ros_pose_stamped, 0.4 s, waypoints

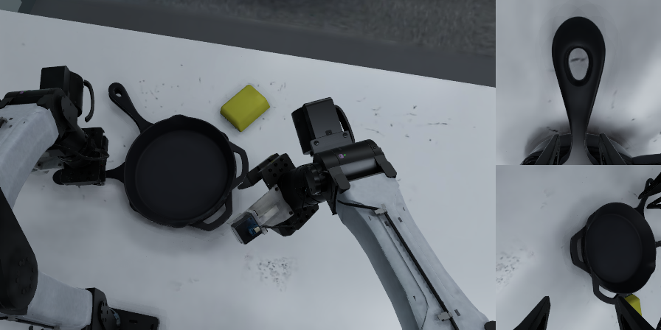R 242 -2 153, -9 58 -81, 65 65 40, 66. L 271 307 60, -1 -3 -100, 97 24 -1, 39. Camera 58 -25 811, 35 7 -93, 19 -98 0
right_pose: {position: {x: 0.2419, y: -0.0023, z: 0.1526}, orientation: {x: -0.316, y: -0.897, z: -0.273, w: 0.146}}
right_gripper: {position: 0.0663}
left_pose: {position: {x: 0.2709, y: 0.3068, z: 0.0596}, orientation: {x: 0.616, y: 0.788, z: -0.013, w: 0.006}}
left_gripper: {position: 0.0390}

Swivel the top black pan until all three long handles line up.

right_pose: {position: {x: 0.2412, y: -0.0024, z: 0.1534}, orientation: {x: -0.317, y: -0.897, z: -0.271, w: 0.145}}
right_gripper: {position: 0.0665}
left_pose: {position: {x: 0.2689, y: 0.3094, z: 0.0557}, orientation: {x: 0.613, y: 0.789, z: -0.003, w: 0.047}}
left_gripper: {position: 0.0000}
